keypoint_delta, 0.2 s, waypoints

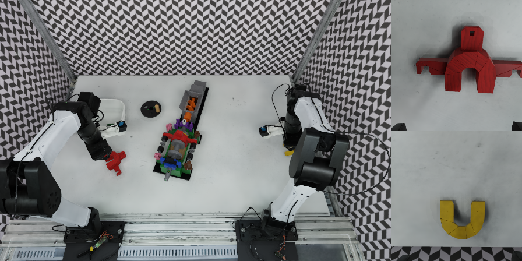R 377 788 441, 22 98 -4, 3 3 100, 75. L -343 767 390, -1 100 4, 53 5 -85, 82. Camera 880, 1 85 52, 100 -1 0

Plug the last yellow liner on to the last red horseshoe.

R507504499505500499504497508 L497513496500496482498504492
